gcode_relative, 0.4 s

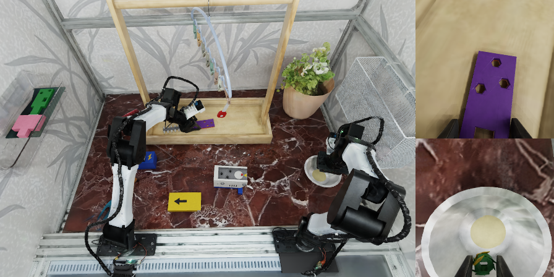R 243 -426 73, 23 -8 -97, -26 -96 1, 21. L 507 69 33, 23 -65 -73, -95 -32 -1, 48. Camera -145 2 867, 56 1 -83, -2 -100 -3

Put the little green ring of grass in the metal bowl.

T1 G91 G1 X-0.3 Y0.1 Z0.4 A0.4 B-0.1 C-0.2 S17.5
T2 G91 G1 X0.0 Y0.0 Z0.0 A0.0 B0.0 C0.0 S7.8
